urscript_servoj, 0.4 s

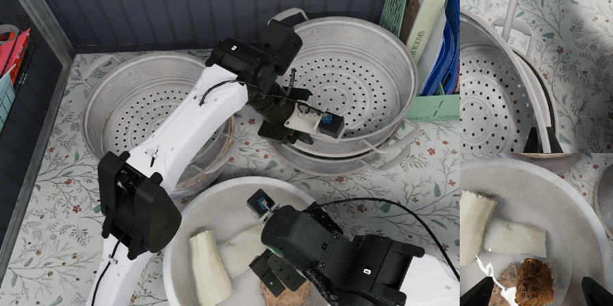R joints 62 80 54 -30 14 11, 201 -8 130, 45 37 -81, 71 -70 7, 92. L joints -34 139 140 -75 29 84, 394 -59 146, -6 -55 -83, -86 46 -24, 9. Camera 3 1 793, 48 11 -87, 6 -99 -10
servoj([1.0809, 1.3919, 0.9410, -0.5254, 0.2417, 0.1900]) # right
rq_move(3) # right
servoj([-0.5854, 2.4273, 2.4479, -1.3008, 0.5100, 1.4714]) # left
rq_move(229) # left

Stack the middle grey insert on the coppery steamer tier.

servoj([1.0806, 1.3939, 0.9572, -0.5235, 0.2416, 0.1940]) # right
rq_move(0) # right
servoj([-0.5835, 2.3216, 2.3643, -1.2759, 0.4958, 1.4692]) # left
rq_move(255) # left
